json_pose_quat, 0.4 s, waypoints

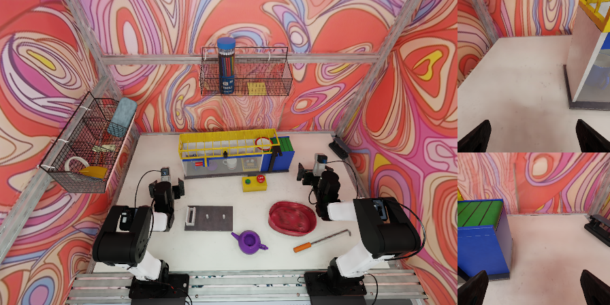R 426 -296 138, 97 -4 -23, -4 -100 1, 91. L 382 328 89, 90 20 -38, 17 -98 -11, 91. Camera -118 65 891, 64 -1 -77, -1 -100 0
{"right": {"position": [0.426, -0.296, 0.138], "rotation": [0.013, 0.783, -0.012, 0.622], "gripper": 0.091}, "left": {"position": [0.382, 0.328, 0.089], "rotation": [0.096, -0.829, -0.042, -0.549], "gripper": 0.091}}

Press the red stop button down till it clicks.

{"right": {"position": [0.420, -0.265, 0.140], "rotation": [-0.003, 0.816, 0.034, 0.577], "gripper": 0.077}, "left": {"position": [0.385, 0.319, 0.093], "rotation": [0.102, -0.808, 0.027, -0.580]}}
